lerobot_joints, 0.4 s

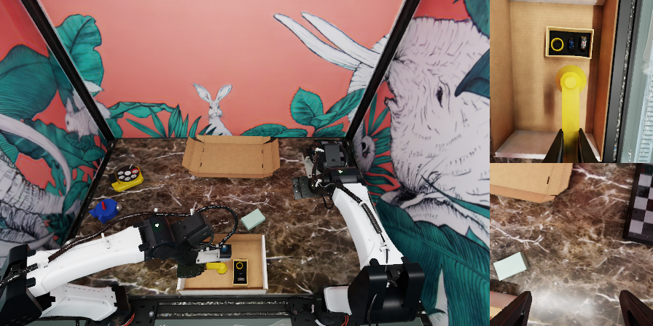R joints 4 77 71 -53 -3 -5, 330 -270 193, 49 9 -87, 17 -98 0, 84. L joints -62 74 58 -57 7 23, 106 57 121, 2 -30 -95, -100 -5 0, 15. Camera -126 -58 870, 64 -1 -77, -1 -100 0
{"right_j1.pos": 4.2, "right_j2.pos": 76.6, "right_j3.pos": 70.6, "right_j4.pos": -53.2, "right_j5.pos": -3.2, "right_j6.pos": -4.7, "right_grip.pos": 87, "left_j1.pos": -62.4, "left_j2.pos": 74.3, "left_j3.pos": 57.7, "left_j4.pos": -57.1, "left_j5.pos": 6.5, "left_j6.pos": 23.3, "left_grip.pos": 16}

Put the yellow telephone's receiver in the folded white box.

{"right_j1.pos": 4.2, "right_j2.pos": 76.6, "right_j3.pos": 70.6, "right_j4.pos": -53.2, "right_j5.pos": -3.2, "right_j6.pos": -4.7, "right_grip.pos": 86, "left_j1.pos": -64.4, "left_j2.pos": 74.4, "left_j3.pos": 55.2, "left_j4.pos": -52.5, "left_j5.pos": 7.9, "left_j6.pos": 24.7, "left_grip.pos": 0}
